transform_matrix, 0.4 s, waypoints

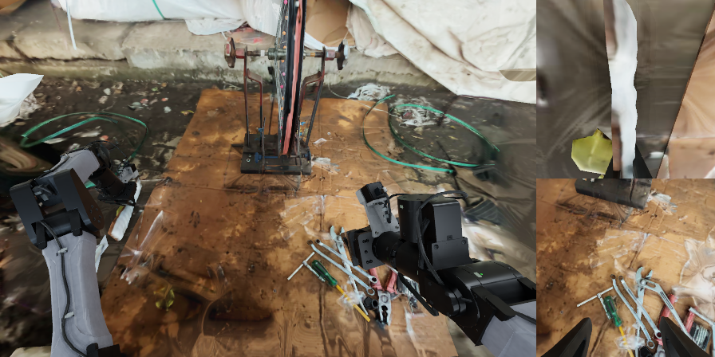R 265 -189 247, 63 17 -76, 27 -96 0, 65. L 477 490 19, 5 -3 -100, 1 -100 3, 8. Camera 52 5 711, 61 0 -79, 1 -100 0
right matrix: 0.727 0.269 0.632 0.265 0.206 -0.963 0.173 -0.189 0.655 0.004 -0.755 0.247; gripper: 0.065
left matrix: 0.999 0.006 0.053 0.477 0.008 -0.999 -0.034 0.490 0.053 0.034 -0.998 0.019; gripper: 0.008

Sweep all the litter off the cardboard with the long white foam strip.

right matrix: 0.727 0.269 0.631 0.265 0.206 -0.963 0.173 -0.189 0.655 0.004 -0.756 0.247
left matrix: 0.999 0.002 0.044 0.471 0.007 -0.994 -0.113 0.480 0.044 0.113 -0.993 0.045; gripper: 0.002
